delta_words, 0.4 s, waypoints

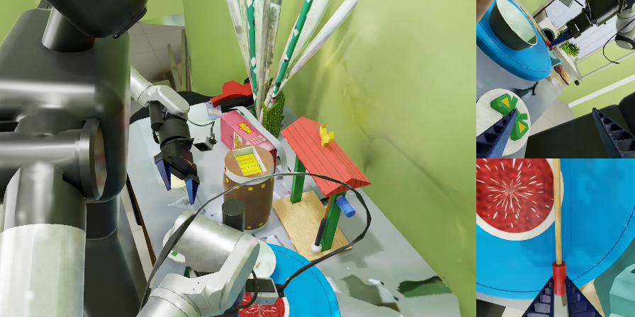R -34 742 320, 5 100 1, 24 0 -97, 14. L -142 700 650, 23 13 -96, -51 -83 -24, 90. Camera 851, 0 67 75, 100 0 0

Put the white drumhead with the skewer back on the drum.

R right 0 close 14 L left 10 down 44 near 31 tipaway 16 cw 21 tipright 26 close 1
